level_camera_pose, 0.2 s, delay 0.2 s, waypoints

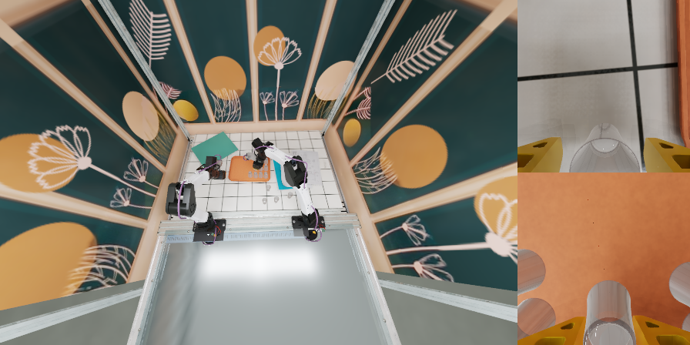R -36 891 562, -33 94 6, 24 3 97, 25. L -296 898 493, 3 90 44, 100 0 -7, 47. Camera 946, -2 87 49, 100 2 0
R491723390467594506524503597025 L426725373503590544600500493047

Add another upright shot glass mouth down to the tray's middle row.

R491723390467594507524502597014 L426725373504590544600499493043
